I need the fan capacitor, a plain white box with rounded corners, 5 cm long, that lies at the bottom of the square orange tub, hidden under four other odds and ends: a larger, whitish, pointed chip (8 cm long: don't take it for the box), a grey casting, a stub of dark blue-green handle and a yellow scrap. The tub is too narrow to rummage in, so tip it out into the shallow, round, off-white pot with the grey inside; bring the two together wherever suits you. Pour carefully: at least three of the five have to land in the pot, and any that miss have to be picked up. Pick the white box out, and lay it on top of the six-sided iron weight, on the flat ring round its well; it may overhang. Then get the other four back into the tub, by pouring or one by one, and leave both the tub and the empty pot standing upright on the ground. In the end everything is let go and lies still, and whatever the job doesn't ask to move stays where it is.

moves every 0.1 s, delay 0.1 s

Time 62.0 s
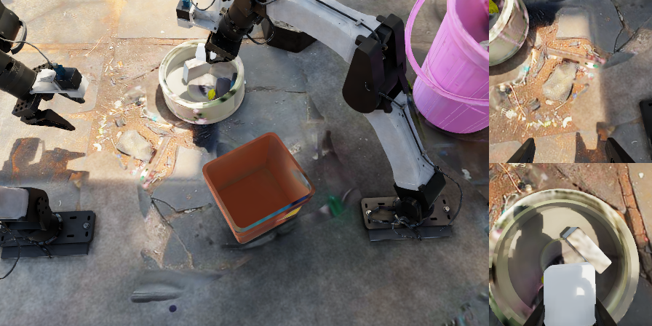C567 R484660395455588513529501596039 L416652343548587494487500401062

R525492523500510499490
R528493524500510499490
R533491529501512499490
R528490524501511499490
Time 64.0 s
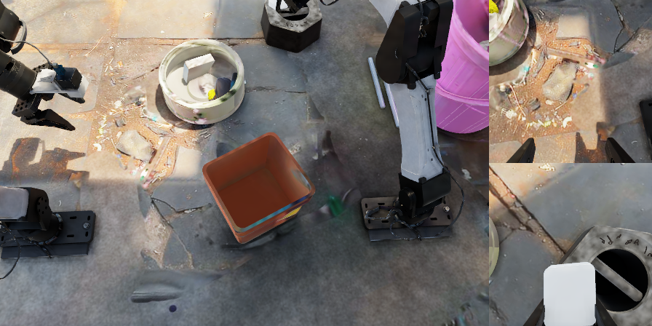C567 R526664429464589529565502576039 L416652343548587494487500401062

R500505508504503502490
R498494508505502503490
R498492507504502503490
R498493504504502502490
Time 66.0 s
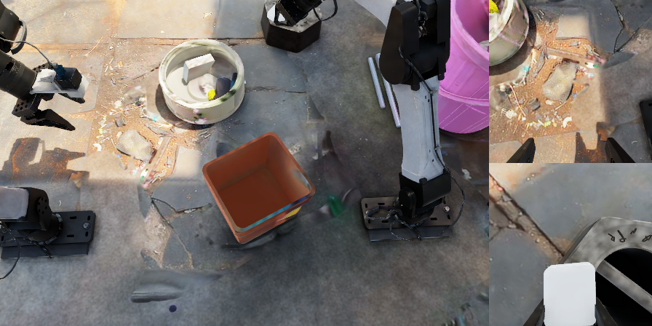C567 R526670430462587533567501574039 L416652343548587494487500401062

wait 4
R501505502
R501509503
R501510502
R501510502
R501511501499500499522
R502512500498500499522
R502512499498500499520
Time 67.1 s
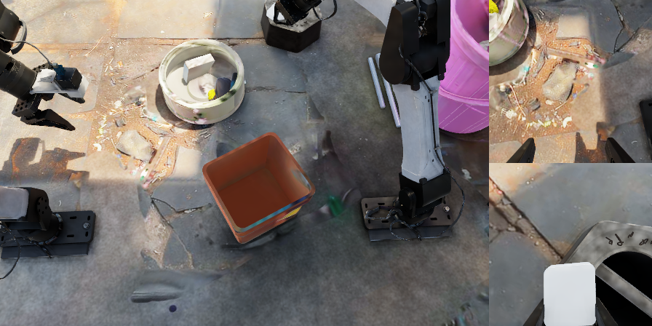C567 R525669431462586534567501574059 L416652343548587494487500401062

R502512499
R502512499
R502510499
R506493496
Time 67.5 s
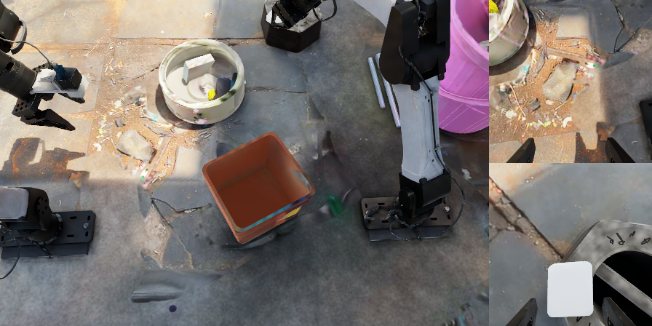C567 R525670431462586533567501574059 L416652343548587494487500401062

R509476493
R501462479499499499500
R489448468
R477448462502499499500
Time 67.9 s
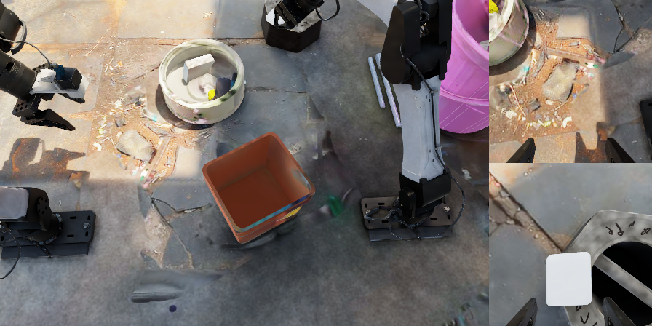C567 R527668428464588530568502574059 L416652343548587494487500401062

R469454459503500499500
R465468458
R478483468
R482489473500503498500
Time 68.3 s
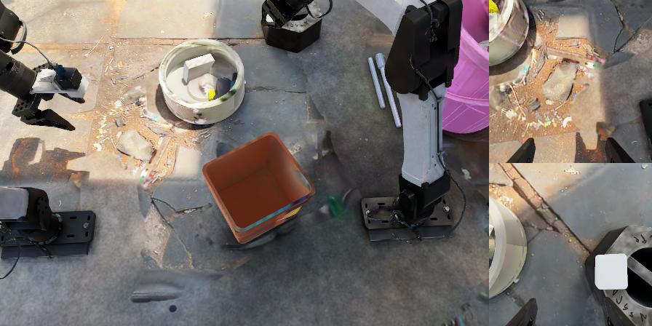C567 R514658415462587530564502576059 L416652343548587494487500401062

R481489474502503498500
R475486470503502499500
R476480476505501500500
R471477477506500502500
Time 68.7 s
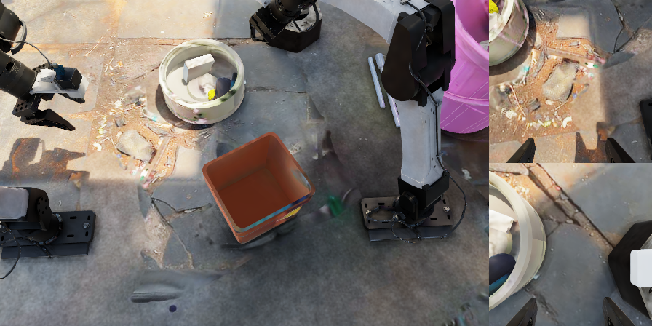C567 R508661407464589528564501577059 L416652343548587494487500401062

R472479479506500503500
R470482476505500503500
R475482480505500502500
R473482479505499503500
